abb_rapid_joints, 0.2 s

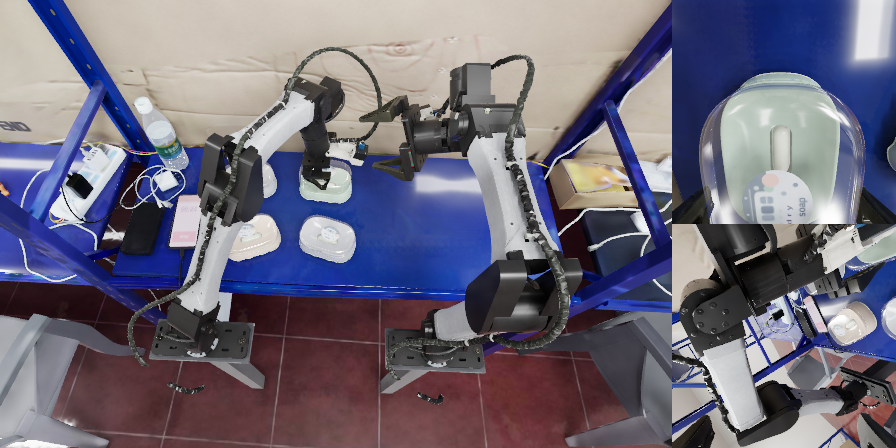R joints 4 82 85 -60 -58 56, 304 -88 309, 23 86 -45, -42 -33 -84, 92. L joints -27 135 125 -76 9 67, 407 7 74, -3 -17 -99, -100 8 1, 88. Camera -164 -28 848, 48 0 -88, 4 -100 2
T_ROB_R: MoveAbsJ [3.9,82.2,84.8,-60.3,-57.7,55.5], vmax, fine, tool0;
T_ROB_R: g_MoveTo 91.9;
T_ROB_L: MoveAbsJ [-27.5,135.4,125.2,-76.5,9.3,66.6], vmax, fine, tool0;
T_ROB_L: g_MoveTo 87.9;

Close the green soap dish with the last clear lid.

T_ROB_R: g_MoveTo 92.9;
T_ROB_L: MoveAbsJ [-27.8,136.1,125.2,-75.9,8.4,66.6], vmax, fine, tool0;
T_ROB_L: g_MoveTo 76.8;
